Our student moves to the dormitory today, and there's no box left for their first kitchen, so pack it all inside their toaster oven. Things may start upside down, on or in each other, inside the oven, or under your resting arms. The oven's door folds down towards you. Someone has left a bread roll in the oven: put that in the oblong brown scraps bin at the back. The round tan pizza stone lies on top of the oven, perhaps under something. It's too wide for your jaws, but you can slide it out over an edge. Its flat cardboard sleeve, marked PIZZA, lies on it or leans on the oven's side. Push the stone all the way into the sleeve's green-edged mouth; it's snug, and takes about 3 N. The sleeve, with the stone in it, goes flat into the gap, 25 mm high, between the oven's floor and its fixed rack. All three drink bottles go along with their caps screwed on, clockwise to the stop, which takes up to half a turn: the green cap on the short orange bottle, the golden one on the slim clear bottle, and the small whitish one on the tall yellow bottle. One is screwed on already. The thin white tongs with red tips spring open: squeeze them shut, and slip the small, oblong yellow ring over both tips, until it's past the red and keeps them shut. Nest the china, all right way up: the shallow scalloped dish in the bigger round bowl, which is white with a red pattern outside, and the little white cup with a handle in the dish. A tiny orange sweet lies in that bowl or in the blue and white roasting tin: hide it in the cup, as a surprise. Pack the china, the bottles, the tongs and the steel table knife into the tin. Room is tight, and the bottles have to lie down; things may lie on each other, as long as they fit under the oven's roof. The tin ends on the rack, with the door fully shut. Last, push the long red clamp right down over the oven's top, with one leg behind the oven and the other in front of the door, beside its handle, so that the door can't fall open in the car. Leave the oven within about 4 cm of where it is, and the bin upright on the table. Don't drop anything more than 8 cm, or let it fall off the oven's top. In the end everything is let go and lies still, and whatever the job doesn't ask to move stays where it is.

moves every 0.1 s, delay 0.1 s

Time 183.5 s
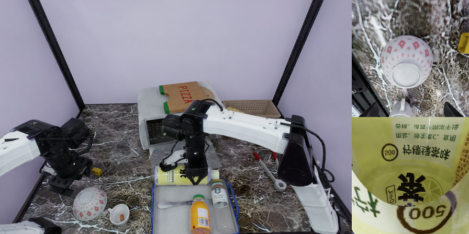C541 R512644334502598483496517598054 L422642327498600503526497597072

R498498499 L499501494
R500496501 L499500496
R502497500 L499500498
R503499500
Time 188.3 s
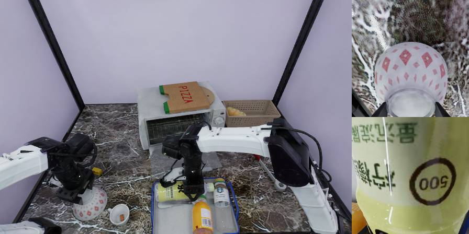C541 R512665332501598481496519598068 L421657325498600502523498597052

L500499500
L500498500
L500497500
L500496500
L500496500
L500495500
L500494500
L500494500
L500494500
L500494500
L500495500
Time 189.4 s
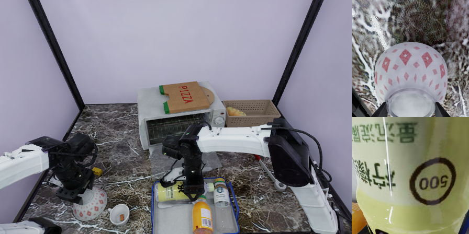C541 R512665332501598481496519598068 L421657325498600501523499597052

L500495500
L500496500
L500496500
L501496502
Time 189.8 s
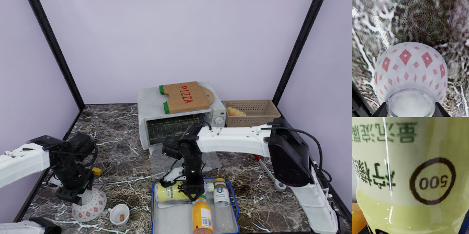C541 R512665333501598482495518598068 L421656324497600499523502597052

L502497504
L503498505503501499490
L502499504503501499490
L502499503
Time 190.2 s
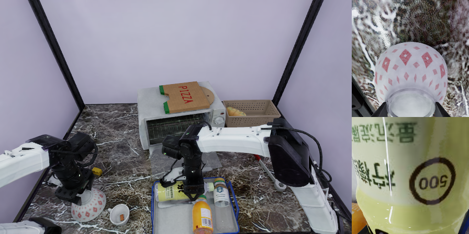C541 R512665333501598482495518598068 L421656324497600499523502597052

L502499503
L501500503
L501500503
L501501502
hold
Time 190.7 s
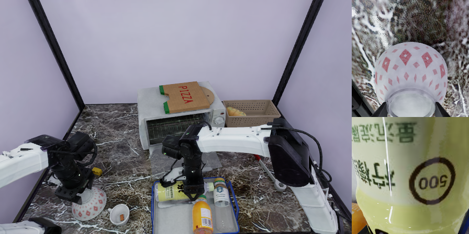C541 R512665333501598482495518598068 L421655325498600501523500597052

hold
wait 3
R503490499499500498500 L497493494497500501490
R506481499498500497500 L495485489495500502490
R506472501498500497500 L496472491496500501490
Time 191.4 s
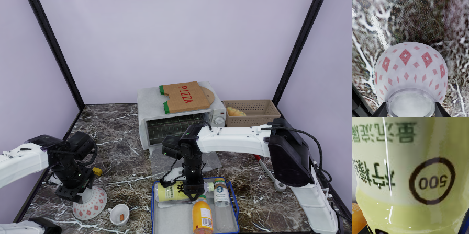C541 R512664333501598482495518598068 L421655325498600500524500597052

R504464502498500498500 L498463495
R505462501497500498500 L502462500501500498490
R507464500497501497500 L505466502501500497490
R507466498496501497500 L511474504503501494490
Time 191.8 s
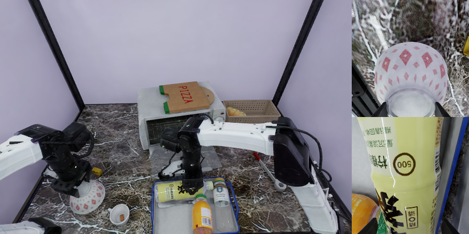C541 R510656336500599485494515599068 L422644327499600504524496597052

R505468497496501498500 L518479507505502492490
R501468499496501502500 L525485511508503489490
R498470502496502506500 L530488515510504486490
R499476501495503509500 L535488521514504483490
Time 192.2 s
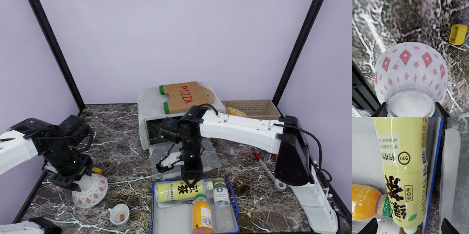C541 R509647338496599487494512599068 L426639329505599509528490595052

R499479499495504511500 L540487527516504481490
R498480497495504514500 L545486529518505479490
R495481495496503515500 L547488530518505478490
R491483496496503517460 L548489530518505478490
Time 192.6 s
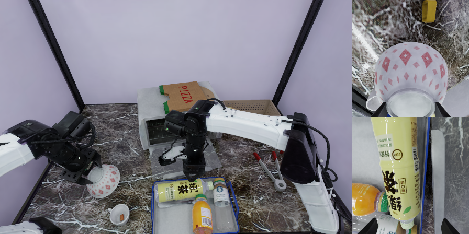C541 R510644340488598487497513599068 L436636335521595524531470590052

R489486498496503518460 L549489529518506477490
R488488498495504519474 L550486531519506476490
R486486500496504521500 L551483532520506475490
R484483501496504524500 L550481532521506475490
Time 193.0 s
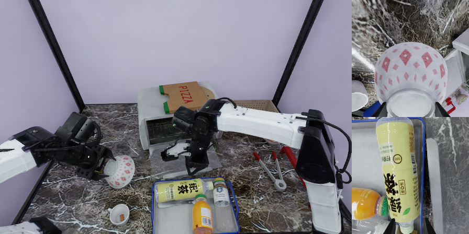C541 R509643341475596487498513599029 L447636341537586535531453583052

R482481501497504527500 L551479531521507475490
R482479502497505530500 L549478530521507475490
R480477503497505532500 L548476529520508475490
R481475503496505534500 L546477526520508475490
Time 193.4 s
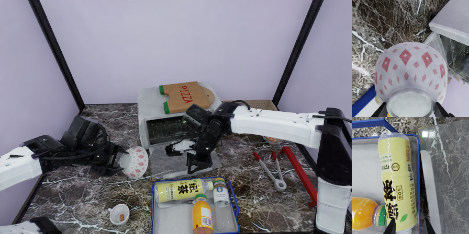C541 R508642342456589488499513599029 L458634348552573545527436572052

R481474503496505535500 L544477524519508475490
R484474501495505536500 L542477519519509475490
R486473500495504536500 L540475517519509476490
R488472498496503536500 L538474514519510476490
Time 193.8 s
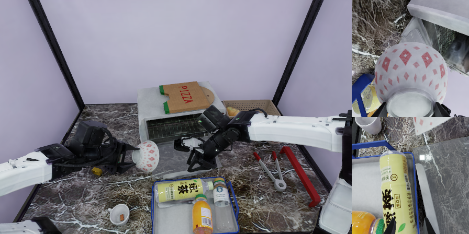C541 R509641343434574491503515599029 L467635352564559548521425563052

R489471498496502535500 L536473511519510476490
R491470497496501534500 L532474508519510476490
R492470496496500533500 L530473505519510476490
R494470495497499531500 L527473502518511477490
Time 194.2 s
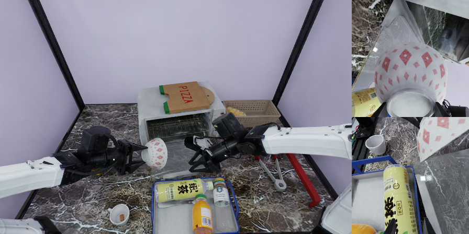C541 R510639343417555494504518598029 L473637354574546549515417554052

R496471494497499530500 L525472499518511477490
R497470494498498528500 L522472496518511478490
R499471493498498527500 L520473492518512478490
R500471493498498526500 L517474490517512479490
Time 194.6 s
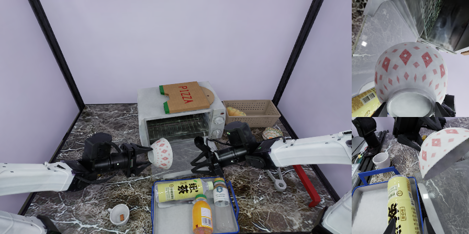C541 R511638342407537496504521598029 L478639353582533547509412547052

R500472493498498525500 L515474488516512479490
R500473494499498523500 L512474487516511480490
R499476494499498522500 L511474485515511480490
R498487494495498518500 L510474485515511481490
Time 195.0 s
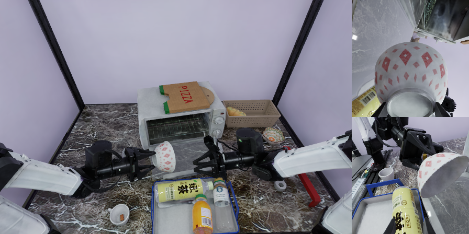C541 R513634341402518498502522598029 L481642351588523542504409541052

R497496494492499515500 L509474485515510481490
R489497493492497511500 L507479485513509484490
R481496491493496509500 L505485485510509486490
R482492492496496507500 L503483487509507489490
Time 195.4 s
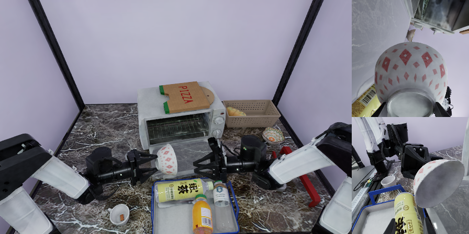C541 R512636340400509499502529596029 L483643349592513538499407537052

R485492493497496505500 L502482489507506490490
R490489498499497504500 L501482490506505492490
R492490500499498504500 L501482491506504493490
R492491499499497503500 L501482492506504493490
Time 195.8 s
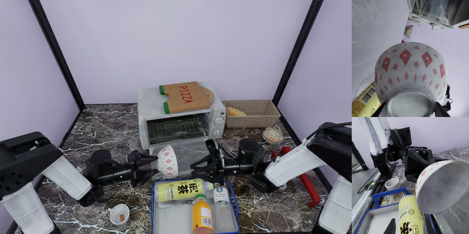C541 R511636338400508497500531595029 L483643348593511536497407536052

R492491499500497503500 L500483492506504493490
R493493499500497502500 L500483494506503493490
R495497498 L500484497506502494490
R498500497 L500487499505501495490
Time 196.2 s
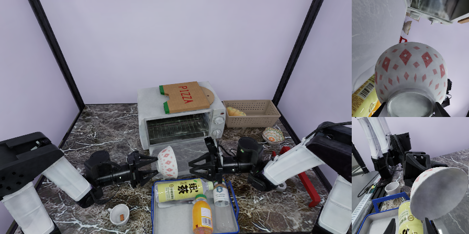C541 R509633339400505497499530595029 L483641346594507533495406534052

R500501497 L500489501504500497490
R500501498 L500493501502499498490
L499498502
L499499502
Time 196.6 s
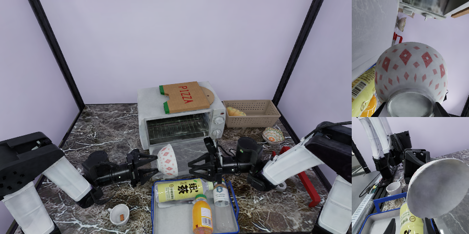C541 R509634339400505495497531595029 L483639345594503533493405531052

hold
hold
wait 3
R492501501500502500500
R483502501499503500500
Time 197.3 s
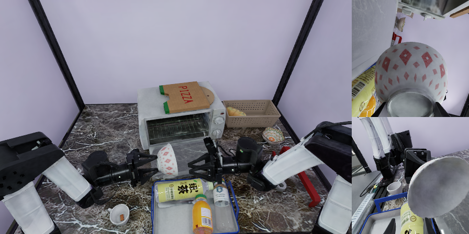C541 R508634338400505495497531595029 L483639346594503533492405531052

R476502500499503500500
R476501501499503500500
R481500503499504501500
R489499505499504500500
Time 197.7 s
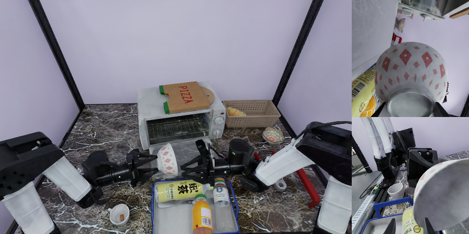C541 R501634336400505493495531595029 L483639346594503534492405531052

R491500504499504500500
R491499504499503500500
R490500503
R490502503
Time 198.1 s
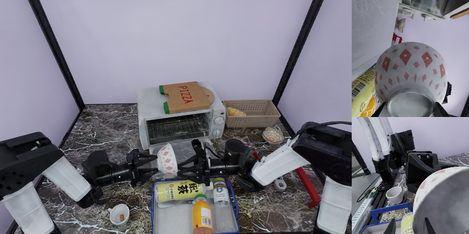C541 R498634337400504494496530595029 L483639346594504534492405531052

R492503502
R491502502
R493502502499502499500
R495502502
